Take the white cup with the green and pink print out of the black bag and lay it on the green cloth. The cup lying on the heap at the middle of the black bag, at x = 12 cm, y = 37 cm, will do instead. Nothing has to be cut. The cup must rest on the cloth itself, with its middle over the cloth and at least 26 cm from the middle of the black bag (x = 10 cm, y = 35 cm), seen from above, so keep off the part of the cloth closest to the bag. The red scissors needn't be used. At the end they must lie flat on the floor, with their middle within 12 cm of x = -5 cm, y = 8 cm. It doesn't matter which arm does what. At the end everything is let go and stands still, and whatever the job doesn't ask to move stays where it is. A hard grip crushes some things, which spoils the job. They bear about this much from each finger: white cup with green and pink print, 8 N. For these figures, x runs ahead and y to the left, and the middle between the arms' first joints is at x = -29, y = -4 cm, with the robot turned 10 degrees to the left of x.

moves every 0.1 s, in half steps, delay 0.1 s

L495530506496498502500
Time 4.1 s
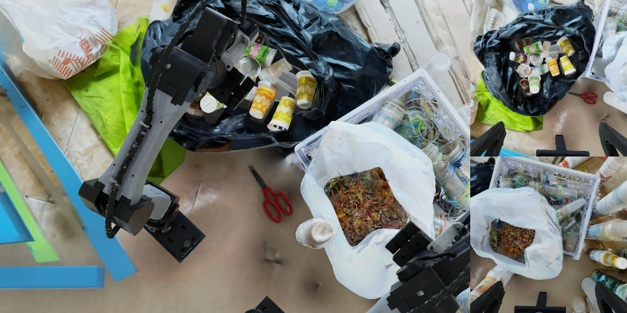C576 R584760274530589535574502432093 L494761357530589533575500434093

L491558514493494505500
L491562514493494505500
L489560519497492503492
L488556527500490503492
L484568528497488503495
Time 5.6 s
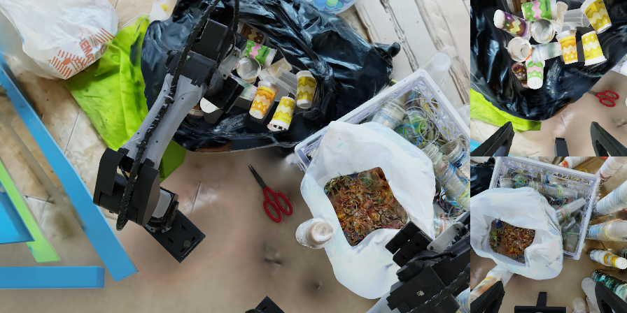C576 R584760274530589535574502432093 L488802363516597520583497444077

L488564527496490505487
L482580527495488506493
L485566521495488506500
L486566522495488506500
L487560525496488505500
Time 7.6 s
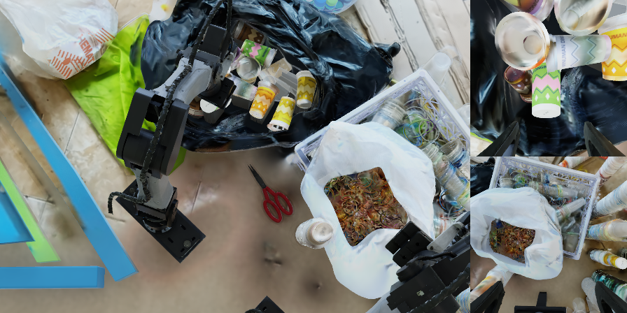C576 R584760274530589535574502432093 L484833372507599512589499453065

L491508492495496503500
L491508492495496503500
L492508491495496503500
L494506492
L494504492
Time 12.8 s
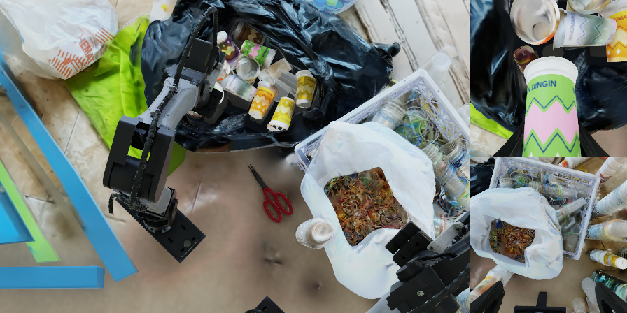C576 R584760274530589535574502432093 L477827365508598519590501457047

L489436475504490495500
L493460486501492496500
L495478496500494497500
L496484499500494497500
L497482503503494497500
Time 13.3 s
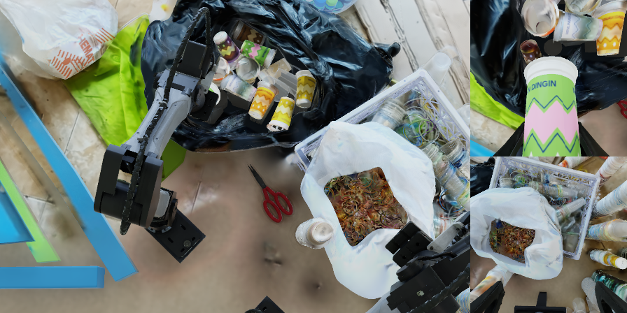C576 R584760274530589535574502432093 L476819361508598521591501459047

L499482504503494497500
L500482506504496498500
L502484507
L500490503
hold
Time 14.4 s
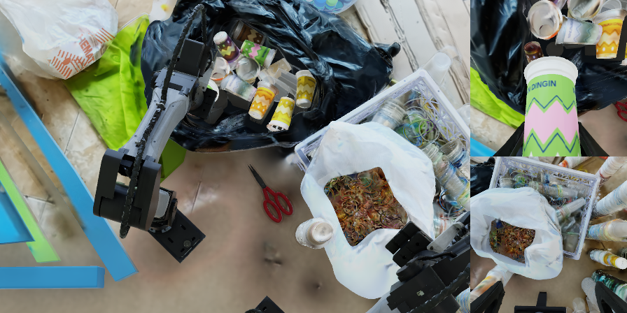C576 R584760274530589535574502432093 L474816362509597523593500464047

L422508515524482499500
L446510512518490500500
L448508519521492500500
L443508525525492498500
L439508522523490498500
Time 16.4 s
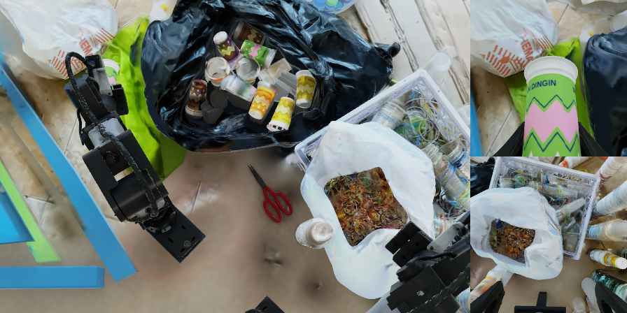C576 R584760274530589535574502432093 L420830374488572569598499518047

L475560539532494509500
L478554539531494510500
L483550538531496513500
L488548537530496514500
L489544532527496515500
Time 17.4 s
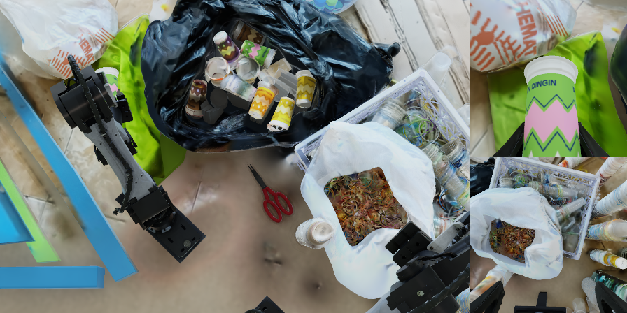C576 R584760274530589535574502432093 L415857381481560578597498525047

L504524501506500505500
L504516501506500505500
L503512503506500505500
L504512501505500504500
L504516498
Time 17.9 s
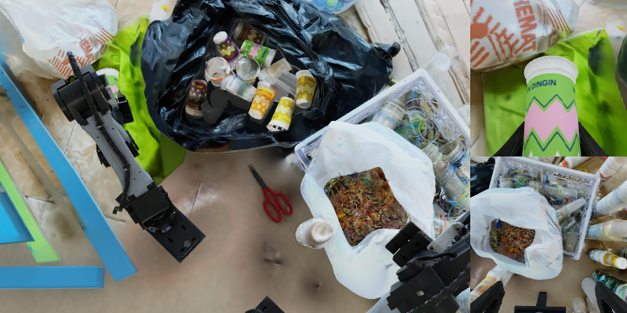C576 R584760274530589535574502432093 L415862382481558579597498525047

L507518495
L508518494
L509514492
L509512492
L511510491
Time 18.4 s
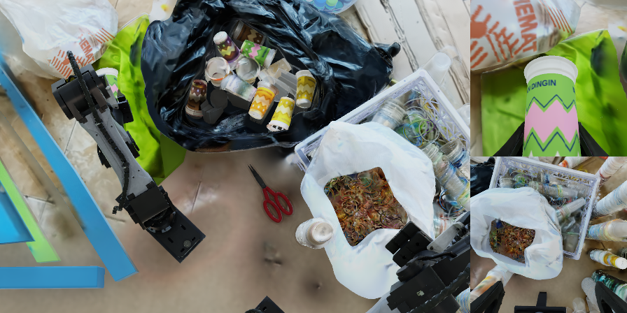C576 R584760274530589535574502432093 L414863383480556580597499525047

L511510491
L512512489
L512512489
L511510491
L509508489
L508506491
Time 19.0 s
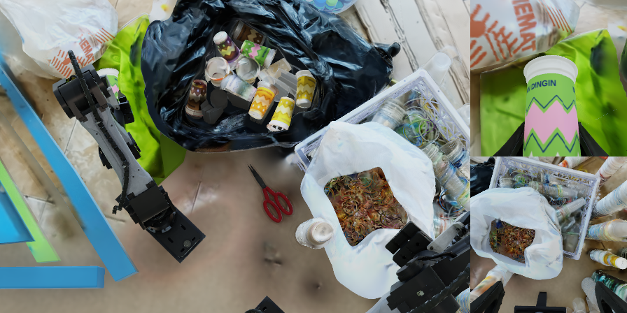C576 R584760274530589535574502432093 L415864383479555581597499525047

L505506494
L503506497
L503504497
L501504498
hold
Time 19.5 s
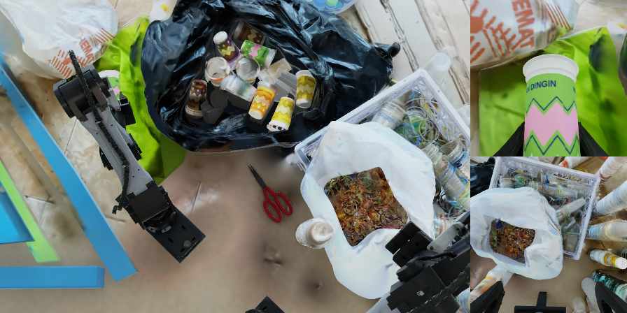C576 R584760274530589535574502432093 L416864382480556580597499525047

hold
L501502498499500502518
L501502498499500502518
L500500500500500500511
L496496502
L495494503
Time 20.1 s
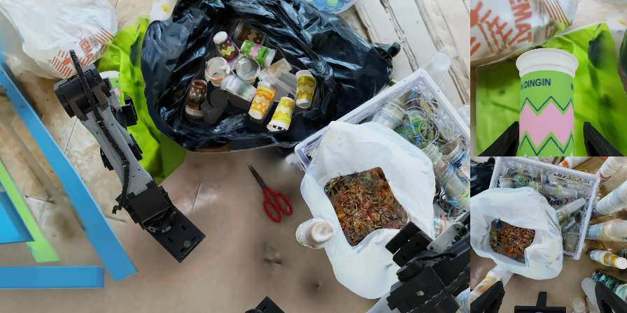C576 R584760274530589535574502432093 L416865381480557580597499525064

L495494503
L497474500499500502500
L501452496496502499500
L501418490491502498500
L498394493490502499500
L500390484484500497500
L506402471477500494500
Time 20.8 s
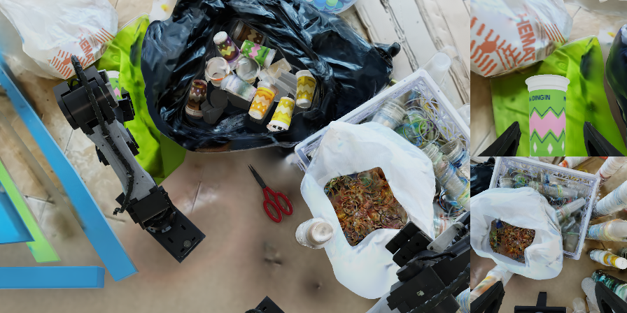C576 R584760274530589535574502432093 L417854381481559579597499524064

L512428458469500490500
L516448450465500489500
L514488455468498489500
L507508467475498489500
L502520478482498493500
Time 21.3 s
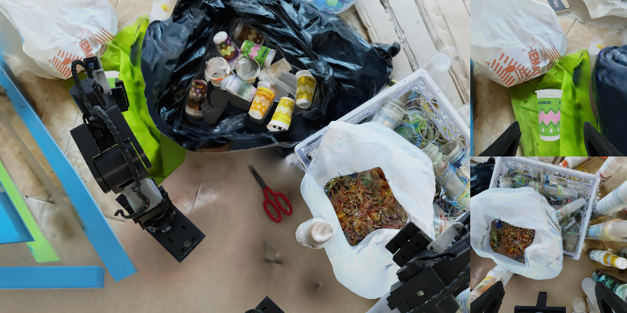C576 R584760274530589535574502432093 L418834378482565574597500524064

L498510490490500497500
L492496501
L489490504
L489488507
L492490506
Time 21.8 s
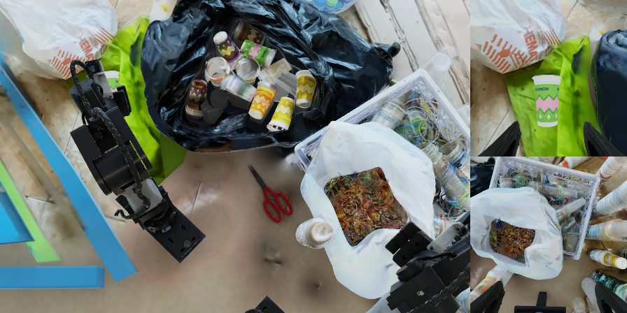C576 R584760274530589535574502432093 L418837375484571569597499524064

L496490505
L496492505
L499494502
L499494502
L499494502
L499496502
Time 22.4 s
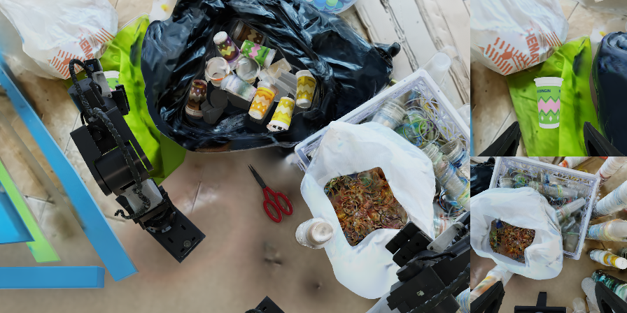C576 R584760274530589535574502432093 L418836375484570569597499524064

hold
hold
hold
hold
hold
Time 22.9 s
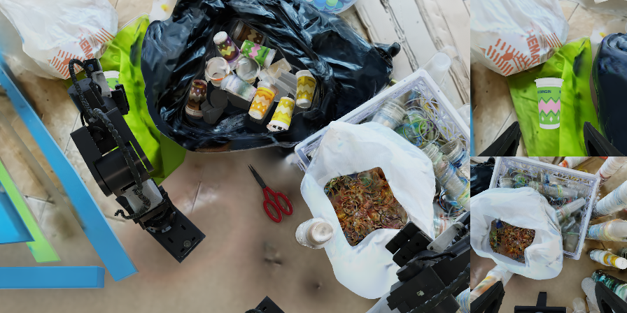C576 R584760274530589535574502432093 L418835376483570569597499524064

hold
hold
hold
hold
hold
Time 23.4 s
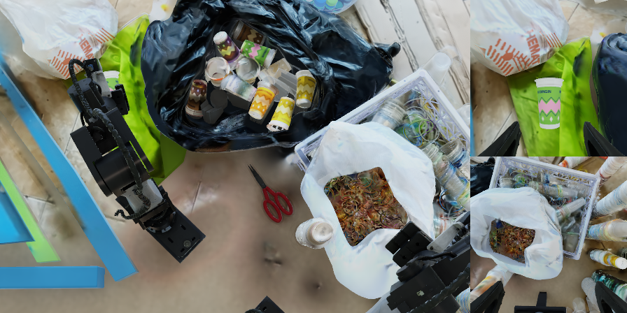C576 R584760274530589535574502432093 L418835375483570569597499524064

hold
hold
hold
hold
hold
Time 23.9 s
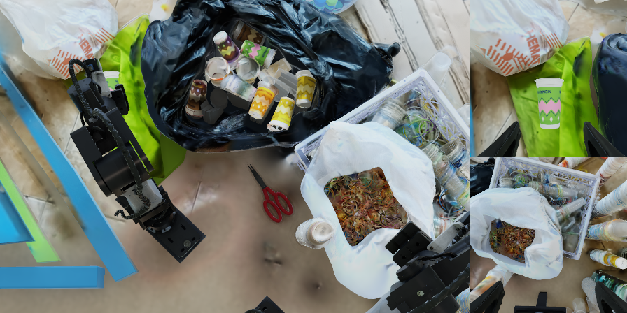C576 R584760274530589535574502432093 L418835376483570569597499524064

done
